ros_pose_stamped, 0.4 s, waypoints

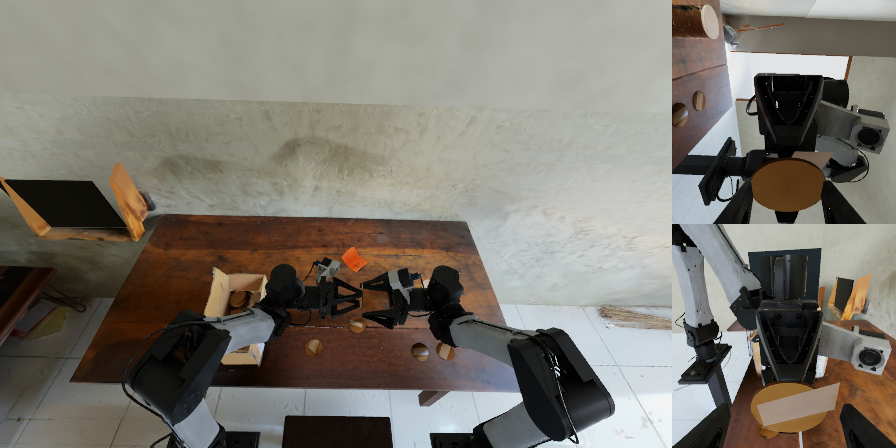R 285 -44 219, -2 100 -2, 100 2 -4, 77. L 287 -20 220, -1 -100 -2, 3 -2 100, 48. Camera -49 47 867, 67 -2 -74, 0 -100 3
right_pose: {position: {x: 0.2845, y: -0.0438, z: 0.2194}, orientation: {x: -0.511, y: -0.498, z: -0.481, w: 0.509}}
right_gripper: {position: 0.0774}
left_pose: {position: {x: 0.2867, y: -0.0196, z: 0.2195}, orientation: {x: 0.713, y: 0.008, z: -0.014, w: 0.701}}
left_gripper: {position: 0.0481}

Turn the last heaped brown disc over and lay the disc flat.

right_pose: {position: {x: 0.2865, y: -0.0366, z: 0.2257}, orientation: {x: -0.504, y: -0.499, z: -0.494, w: 0.504}}
right_gripper: {position: 0.0778}
left_pose: {position: {x: 0.2853, y: -0.0195, z: 0.2236}, orientation: {x: 0.710, y: 0.005, z: -0.008, w: 0.705}}
left_gripper: {position: 0.0417}
